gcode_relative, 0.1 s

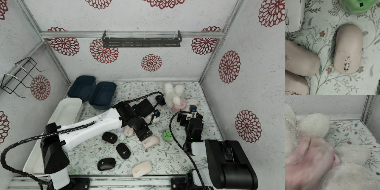R 361 -346 123, 95 -18 -24, -17 -98 7, 91. L 237 -69 159, 16 -28 -95, -88 -47 -1, 84. Camera -59 -62 796, 64 0 -77, -1 -100 0

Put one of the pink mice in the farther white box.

T2 G91 G1 X-1.8 Y-6.4 Z-10.6 A0.5 B0.4 C-0.9 S83.0
